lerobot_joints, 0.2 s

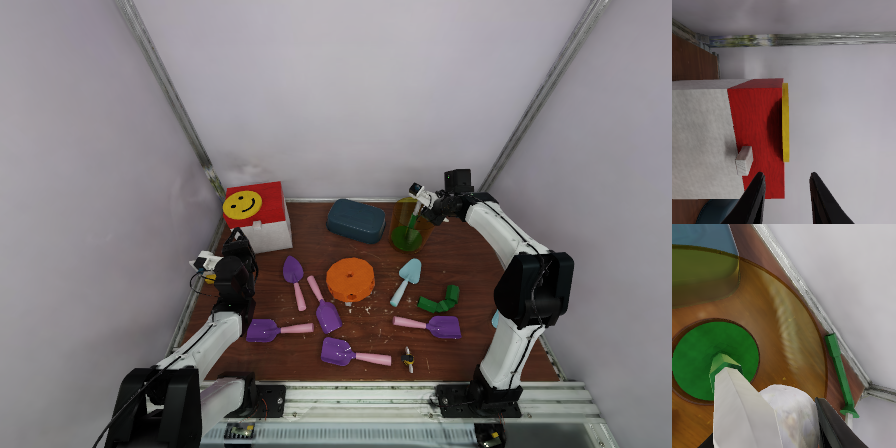R joints 4 115 102 -36 -3 -49, 540 -260 173, 63 10 -77, 65 -61 45, 44. L joints 0 69 25 44 -17 -89, 381 352 236, 96 29 0, 0 -1 100, 36. Camera -49 63 800, 64 1 -77, 0 -100 -1
{"right_j1.pos": 3.6, "right_j2.pos": 114.6, "right_j3.pos": 101.8, "right_j4.pos": -36.3, "right_j5.pos": -3.3, "right_j6.pos": -49.5, "right_grip.pos": 47, "left_j1.pos": -0.1, "left_j2.pos": 69.0, "left_j3.pos": 25.3, "left_j4.pos": 44.5, "left_j5.pos": -17.3, "left_j6.pos": -88.7, "left_grip.pos": 39}

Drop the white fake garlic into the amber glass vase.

{"right_j1.pos": 3.6, "right_j2.pos": 114.6, "right_j3.pos": 101.8, "right_j4.pos": -36.4, "right_j5.pos": -3.3, "right_j6.pos": -49.5, "right_grip.pos": 4, "left_j1.pos": -0.1, "left_j2.pos": 69.0, "left_j3.pos": 25.3, "left_j4.pos": 44.5, "left_j5.pos": -17.3, "left_j6.pos": -88.7, "left_grip.pos": 39}
